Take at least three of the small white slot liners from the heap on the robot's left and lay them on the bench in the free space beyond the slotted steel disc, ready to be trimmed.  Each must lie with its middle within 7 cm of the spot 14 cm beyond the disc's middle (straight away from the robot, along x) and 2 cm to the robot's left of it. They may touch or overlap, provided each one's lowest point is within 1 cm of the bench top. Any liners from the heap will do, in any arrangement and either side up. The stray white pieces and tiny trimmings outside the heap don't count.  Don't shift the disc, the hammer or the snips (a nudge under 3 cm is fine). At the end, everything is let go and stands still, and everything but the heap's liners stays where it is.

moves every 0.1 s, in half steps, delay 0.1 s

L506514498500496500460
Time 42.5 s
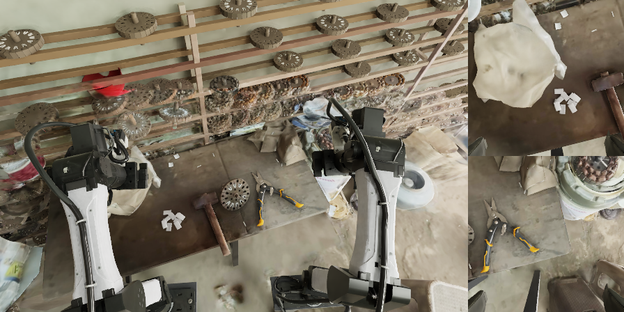C555 R561655346505587548600494501092 L425658338497588547600501504092

L513530496497490499460
L528564489495480497463
L536586482493470498481
L544616474491458497491
L546632473491448497500
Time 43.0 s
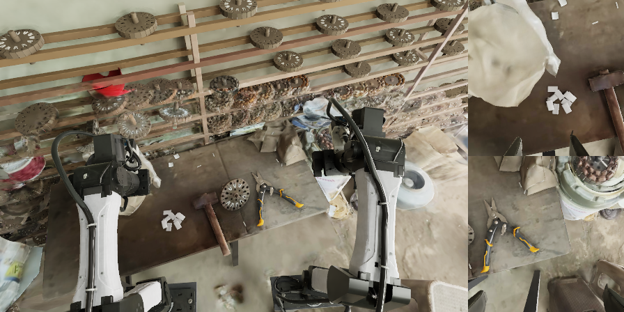C555 R561655346505587548600494501092 L433672337496590543599499512035

L547648471489442497500
L545654469489438497500
L537654472491438499500
L532648475493440498500
L521634481494450500500
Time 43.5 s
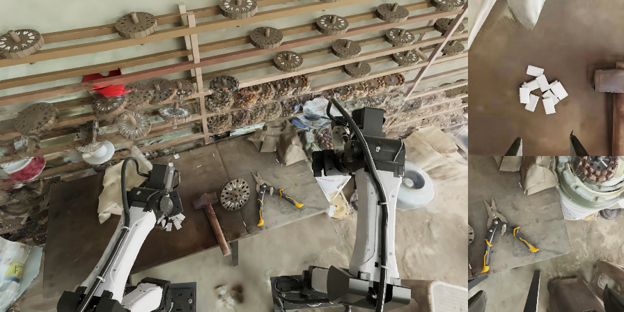C555 R561655346505587548600494501092 L446705332488594533592498540035

L511624482494460502500
L502590487497474503500
L496564487497484505500
L493532492499492504500
L494516494499496504500
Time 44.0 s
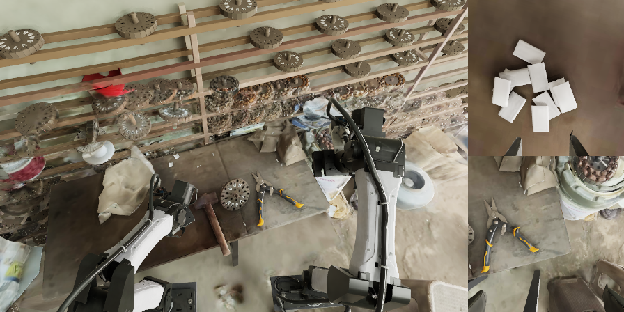C555 R561655346505587548600494501092 L448723330484595528584499554035

L495508497
L495506497
L495506497
L495506497
L495506497
L495506497
L495506497
L497506497
L497504497
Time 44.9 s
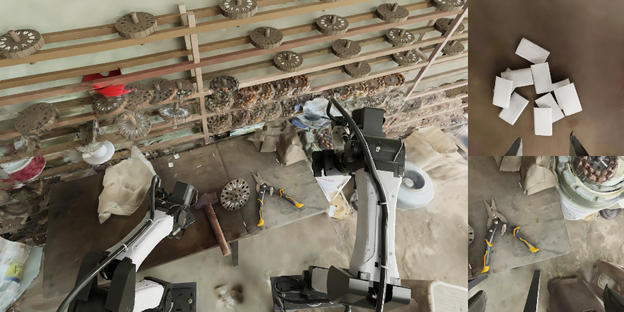C555 R561655346505587548600494501092 L448723330482594528584500554035

hold
hold
hold
L500504500
L502508499
L502518499
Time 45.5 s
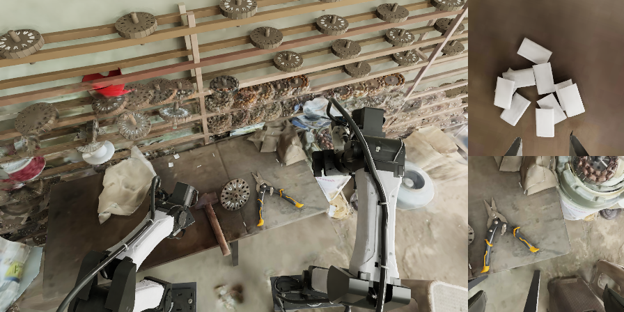C555 R561655346505587548600494501092 L447724330482594528584500555035

L503524497
L503528495
L503526495
L501522496
L501516496
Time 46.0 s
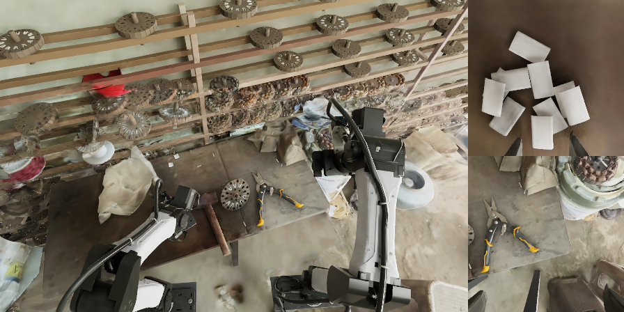C555 R561655346505587548600494501092 L448729330482594528584500554035

L501508497
L501508496
L501506496498500501477
L500502494498500501477
L500502492496500501489
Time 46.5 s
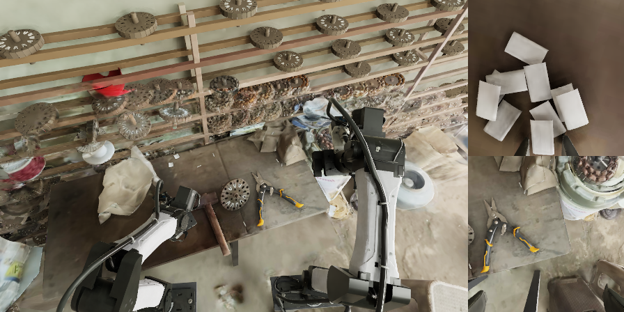C555 R561655346505587548600494501092 L448729331482594529584499554020

L500500492
L501482504502500499500
L502464518510500499500
L502432518510500499506
L505402522510500499500
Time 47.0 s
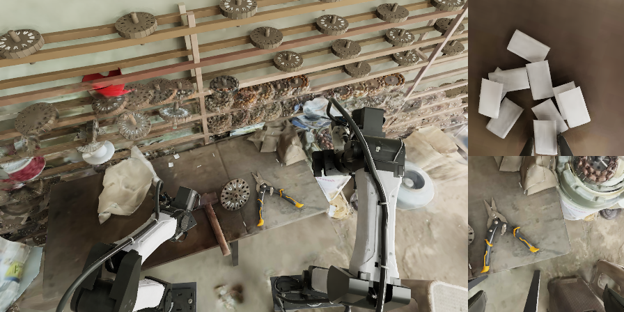C555 R561655346505587548600494501092 L448728329481594528584501555017

L506396527514500498500
L507410529513500496500
L505458509505500496500
L503496497497500499500
L502504493
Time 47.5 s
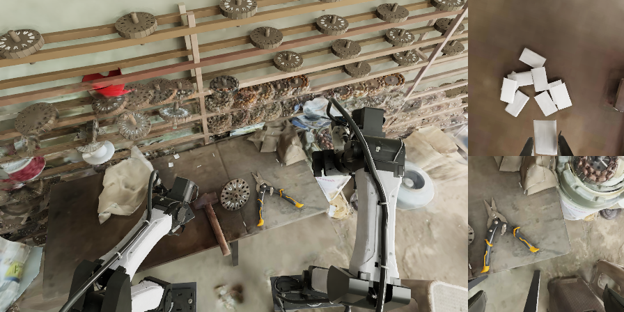C555 R561655346505587548600494501092 L448716331481593531584499555017

L501504491
L501504491
L501504491
L501502491
L500502494
L501502496
L503502495
L503502495
L501502496
L501502496
L501502496
L501502496
L501502496
L501500497
L501500497
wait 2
L511490509499506496500
L521482521499512496500
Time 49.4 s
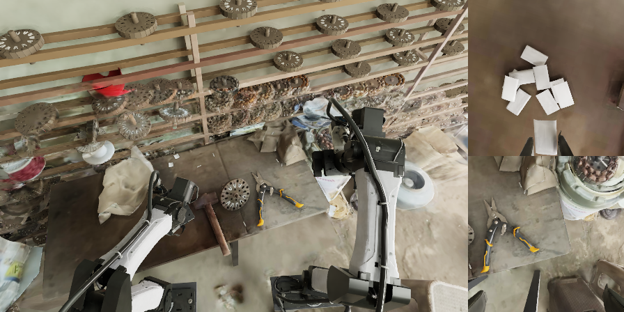C555 R561655346505587548600494501092 L448717330481594529584500555017

L543466551500524492500
L565450580503536489500
L587454605503546484500
L600468613501554483500
L611482622498558482500
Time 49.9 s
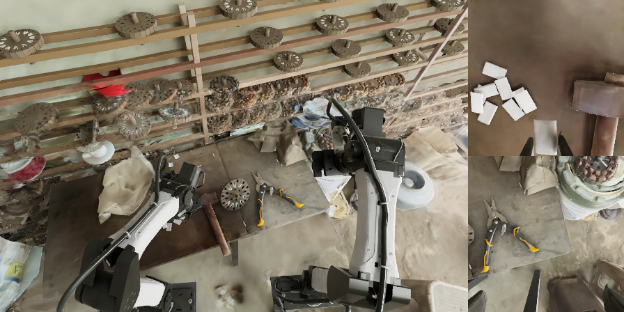C555 R561655346505587548600494501092 L457712342490595528591497542017

L621484632500560481500
L627484639502554480500
L629482638503548482500
L621494628502536487500
L615504621503526491500
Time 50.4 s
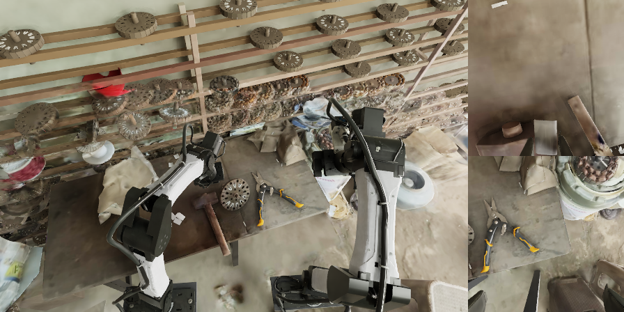C555 R561655346505587548600494501092 L481712371508597525599489511017

L602522606504516492500
L589534596505510494500
L566544570505506496500
L548548552505502496500
L528540531
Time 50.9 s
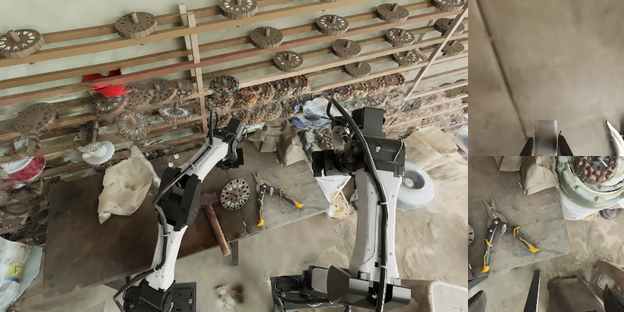C555 R561655346505587548600494501092 L496723387510597523599488504017

L522528524505500494500
L516514518505500494500
L512508513505500494500
L506506513
L499506511
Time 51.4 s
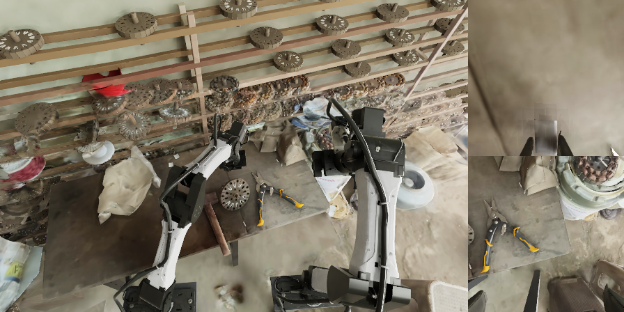C555 R561655346505587548600494501092 L497726390512596525599487503017

L498508507
L498506507
L500506506
L500508506
L500508506
L500506506
L502506506
L502508506
L500506506
L500506506
L500508506
L502506506
L502506506
L502506506499500498514
L500504506499500498511
L502476512501500497505
